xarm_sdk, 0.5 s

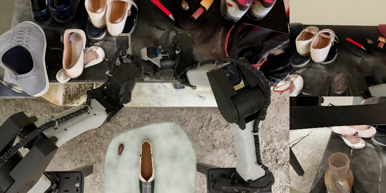R 401 30 527, -4 99 -15, 100 4 2, 37. L 425 45 620, 95 -11 -31, -9 -99 7, 26. Camera 110 4 1251, 24 -1 -97, -2 -100 1
right.set_servo_cartesian([401.2, 29.6, 527.4, 173.7, -81.2, 98.5])
right.set_gripper_position(332)
left.set_servo_cartesian([424.5, 44.8, 620.3, 167.3, -71.7, 7.0])
left.set_gripper_position(235)

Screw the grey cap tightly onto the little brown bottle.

right.set_servo_cartesian([401.0, 29.3, 526.5, 175.8, -81.1, 96.2])
right.set_gripper_position(235)
left.set_servo_cartesian([415.6, 52.8, 597.6, 174.4, -69.1, 0.7])
left.set_gripper_position(137)
